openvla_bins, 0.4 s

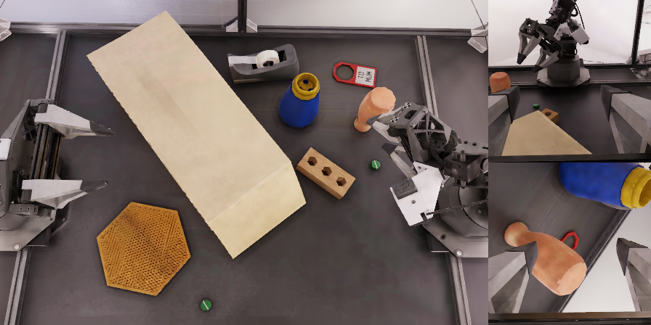R 244 -49 642, -47 -26 84, -57 -64 -51, 61. L -183 -7 479, 100 0 -5, -2 96 -29, 61. Camera 773, 1 -30 -95

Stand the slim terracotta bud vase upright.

138 121 150 191 205 94 255 128 128 128 128 128 128 255
